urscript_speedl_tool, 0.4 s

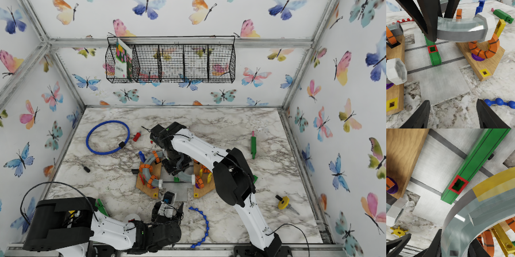R -57 787 408, 5 100 -4, 84 -2 53, 29. L -72 825 294, 31 43 85, 94 0 -35, 60. Camera 883, 0 78 63, 100 0 0

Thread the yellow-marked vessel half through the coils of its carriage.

speedl(in_tool([0.003, 0.001, 0.042, 0.00, 0.01, 0.01]), a=5) # right
rq_move(255) # right
speedl(in_tool([0.000, 0.000, 0.000, 0.00, 0.00, 0.00]), a=5) # left
rq_move(92) # left
